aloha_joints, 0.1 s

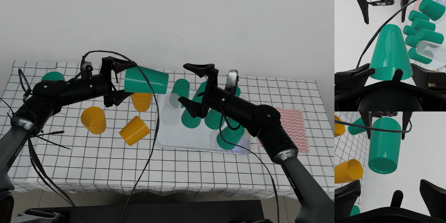R joints 14 78 -60 87 38 12, 363 -69 313, 57 77 -26, 44 -2 90, 99. L joints -12 85 -62 -85 48 -10, 380 89 298, 53 -80 -29, -41 5 -91, 80. Camera 5 10 838, 45 -5 -89, 4 -100 8
[-0.205, 1.475, -1.088, -1.490, 0.829, -0.174, 0.80, 0.249, 1.367, -1.039, 1.516, 0.666, 0.208, 1.00]

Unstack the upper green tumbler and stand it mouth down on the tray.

[-0.226, 1.480, -1.064, -1.550, 0.831, -0.152, 0.39, 0.289, 1.396, -1.037, 1.532, 0.630, 0.210, 1.00]
